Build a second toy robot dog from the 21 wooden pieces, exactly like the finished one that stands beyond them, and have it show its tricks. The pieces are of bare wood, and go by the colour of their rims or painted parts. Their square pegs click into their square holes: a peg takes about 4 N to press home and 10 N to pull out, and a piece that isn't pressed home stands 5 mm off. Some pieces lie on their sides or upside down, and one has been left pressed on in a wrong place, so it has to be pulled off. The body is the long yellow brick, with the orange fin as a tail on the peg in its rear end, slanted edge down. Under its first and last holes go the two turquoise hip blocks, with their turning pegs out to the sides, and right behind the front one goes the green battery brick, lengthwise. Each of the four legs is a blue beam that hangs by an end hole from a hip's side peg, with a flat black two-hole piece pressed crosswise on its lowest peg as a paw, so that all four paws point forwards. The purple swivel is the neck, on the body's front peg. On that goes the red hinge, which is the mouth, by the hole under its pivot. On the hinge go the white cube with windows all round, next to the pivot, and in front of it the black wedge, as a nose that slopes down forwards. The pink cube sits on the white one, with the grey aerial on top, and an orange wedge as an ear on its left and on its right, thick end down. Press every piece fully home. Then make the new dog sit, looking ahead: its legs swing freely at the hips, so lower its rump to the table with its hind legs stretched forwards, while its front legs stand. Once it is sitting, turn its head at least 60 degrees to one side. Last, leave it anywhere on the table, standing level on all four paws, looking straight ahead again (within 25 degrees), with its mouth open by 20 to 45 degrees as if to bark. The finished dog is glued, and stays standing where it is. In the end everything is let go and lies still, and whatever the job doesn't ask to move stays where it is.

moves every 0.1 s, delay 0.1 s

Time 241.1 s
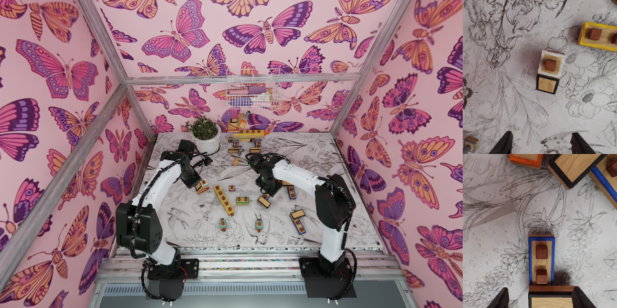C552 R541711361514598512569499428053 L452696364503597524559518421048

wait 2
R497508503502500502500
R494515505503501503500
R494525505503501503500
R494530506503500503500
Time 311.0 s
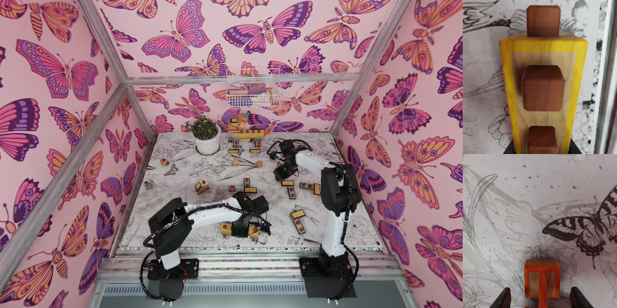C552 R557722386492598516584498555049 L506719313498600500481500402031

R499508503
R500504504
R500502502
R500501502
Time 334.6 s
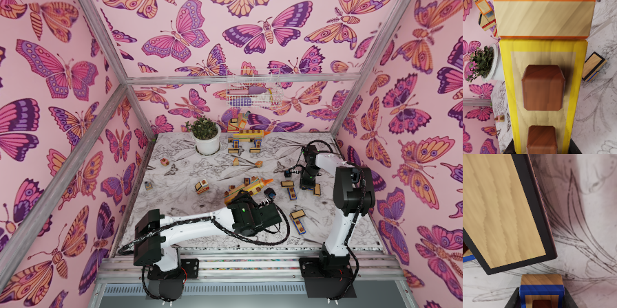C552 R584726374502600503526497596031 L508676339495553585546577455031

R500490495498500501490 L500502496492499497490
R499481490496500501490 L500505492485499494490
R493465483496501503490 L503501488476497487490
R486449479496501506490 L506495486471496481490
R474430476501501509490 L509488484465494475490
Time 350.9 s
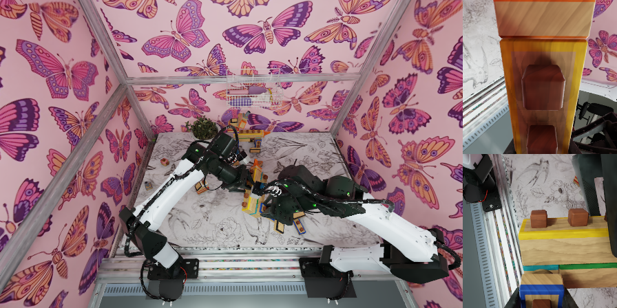C552 R519650311442580516529502596031 L515655331575564480560423479031

L501498501
L501498501
L501498501
L501498501
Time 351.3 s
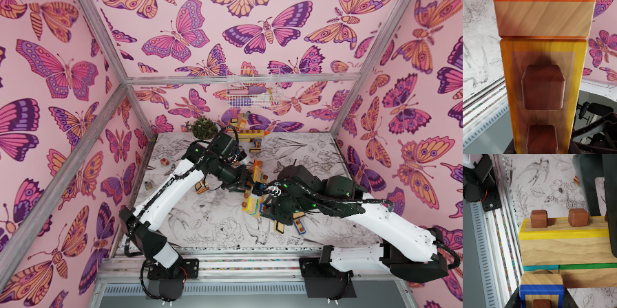C552 R519650311442580516529502596031 L515655331575564480560423479031

L501498501
R498506500499499500490 L504491497499501494490
R497513500498500499490 L507485494499502490490
R496519500497499497490 L510476491498504486490
R495524500496499495490 L512469488497505483490
R496521499496499496490 L511469488498505484490
R497521499496499495490 L510470488497504485490
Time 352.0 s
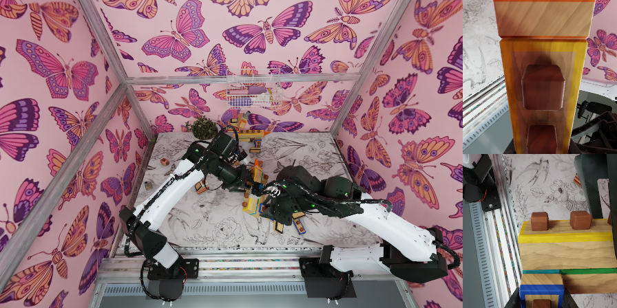C552 R518651312442580516529502596031 L516655331576562480559422479031

R498520498496499495490 L510470489498504485490
R498519498496499495490 L510470489498504485490
R498519498496499496490 L510470489498504485490
R498519498496499496490 L510470489498504485490
R502506498498500499490 L503488496499501493490
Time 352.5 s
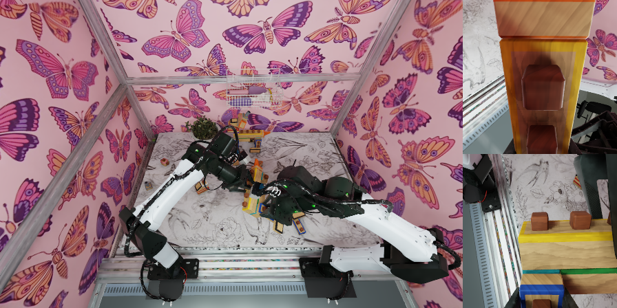C552 R518651312441579517529502596031 L516655331576562480558421479031

R504495498500500502490 L497507503500499501490
R504497498 L498509503
R502501499 L498510502
R502502499 L498510502
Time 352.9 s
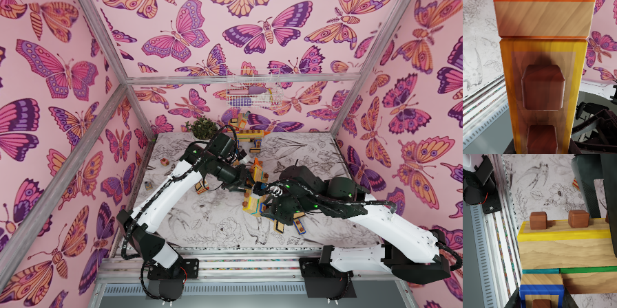C552 R519650311440578517529501596031 L516653331577560481557420479031

R501502499 L498510502
R501502499 L498510502
R501502499 L498510502
R501502499 L497509502
L497509502
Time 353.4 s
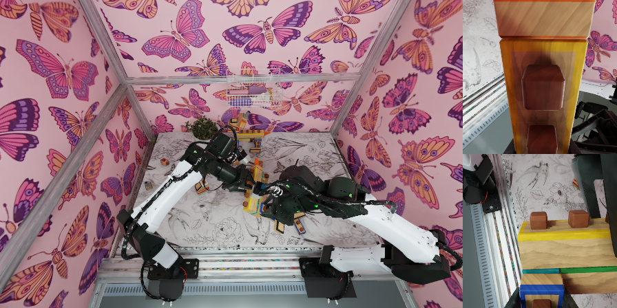C552 R519650311441579517529501596031 L516653331578560481556420479031

L497508501500500503490
L497508501500500503490
L497507502500500503490
L497506502501500503490
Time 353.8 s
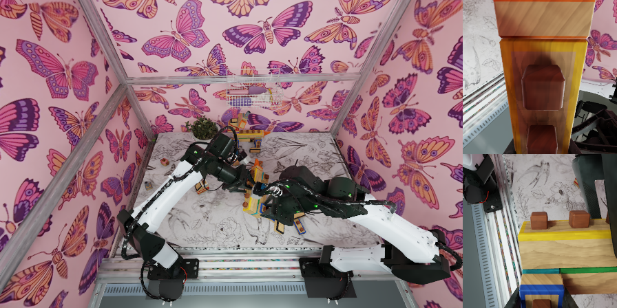C552 R519650311441579516529502596031 L516654330578560480556420480031

L497506502501500503490
L497506502500499503490
L498506502500499503490
L498506502499499503490
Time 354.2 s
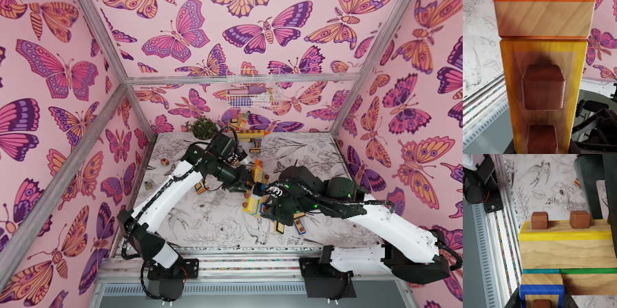C552 R519650311440579516528502596031 L516654330578560480556420478031

L498505502499499503490
L498505502500499503490
L498505502
R501499501 L498504503
R501499501 L498504502
R501499501 L498504502
R501498501 L498503502
R501498501 L498503502
R501498500 L499502502
L499502502
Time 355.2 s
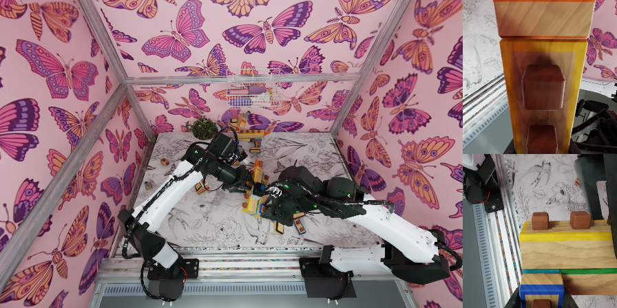C552 R519651311440579515528503596031 L516655330577560479556420479031

R501498501 L499502502
R501499501 L499502501
L499502501
L499502501
L499502501
L499502501
L499502501
L499502501
L499502501
R501498500500500501519 L499502501
R501499500500500501519 L499502500
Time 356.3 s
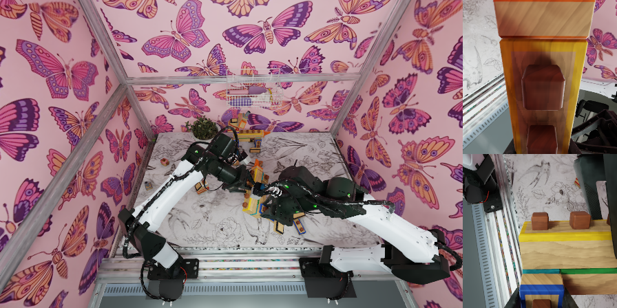C552 R519651311440579516528502596031 L516655330577560479557420479031

R501499499500500501517 L499502500
R497499500 L504494495497502496490
R494501502 L508489492496503493490
R494502503 L508489492496503492490
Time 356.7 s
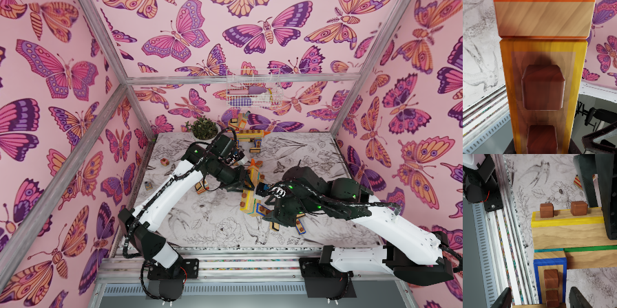C552 R520650310440578516529502596048 L513658333572567484564426478031

R494502503 L499489490496502493490
R494501502 L489490487496501493490
R496500501 L471490484497498494490
R497499500 L455488481498495494490
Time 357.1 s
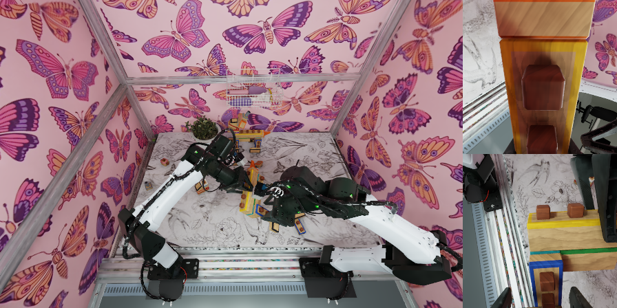C552 R520650311441579516529502596048 L512660332573566482563425481031

R506495497499500499500 L448485479500494494490
R516490494498500497500 L448485477500495495490
R519487504497506498505 L459489481499496495490
R520489515496513498505 L469492484498498496490
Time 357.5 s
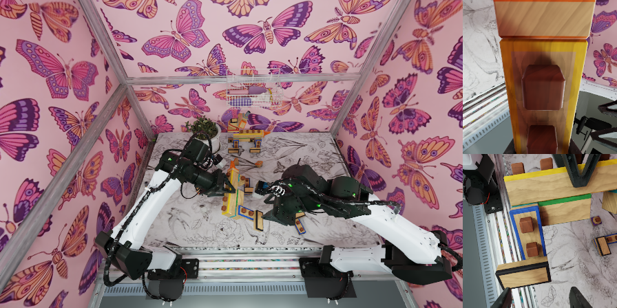C552 R520647311440578517529502596049 L494657330576565492564424487031

R510514535493523496500 L482495487498499496490
R499535550490530495500 L490494489498500495490
R493553559488534493500 L496493489499501495490
R491562562487536491500 L500491490499502495490
